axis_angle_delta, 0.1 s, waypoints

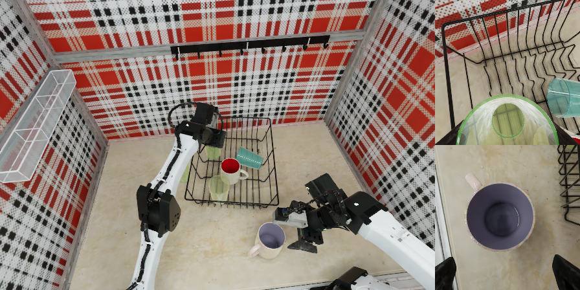R 169 -159 148, 11 50 -86, 98 -19 1, 94. L 561 46 176, 58 -27 -77, -42 -91 0, 80. Camera -71 69 856, 65 -4 -75, -10 -99 -3

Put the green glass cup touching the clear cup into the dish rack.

right position: -0.1 2.5 -3.8; rotation: -0.78 0.62 -0.03 1.0; gripper: 9.4
left position: -0.1 -1.2 -3.2; rotation: -0.02 -0.77 0.64 1.3; gripper: 6.4
